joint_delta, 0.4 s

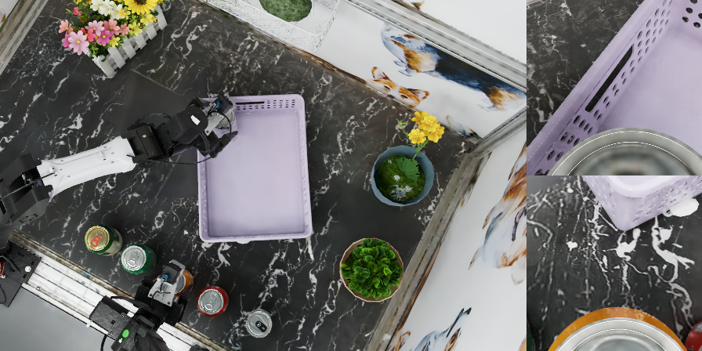R joints 83 75 39 -48 44 81, 141 -110 82, 70 2 -71, 3 -100 0, 66. L joints -35 129 102 -16 -8 -7, 509 -27 101, 67 -30 -67, -42 -91 -1, 78. Camera 216 -291 1483, 16 9 -98, 47 -88 0

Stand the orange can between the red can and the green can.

R498509499507496499459 L500501496517507507501
